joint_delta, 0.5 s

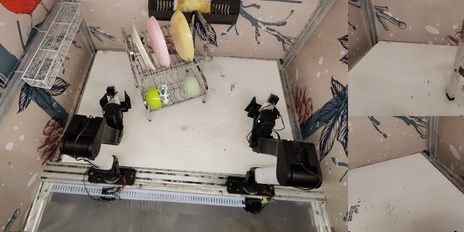R joints -1 78 14 53 15 8, 359 -355 134, 94 -28 -20, -30 -95 -10, 80. L joints -3 86 10 67 -17 -2, 355 337 121, 95 25 -16, 25 -97 -3, 84. Camera -176 32 951, 47 2 -88, 7 -100 1

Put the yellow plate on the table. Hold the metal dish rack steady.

R531388588280383548478 L586417492447741528484
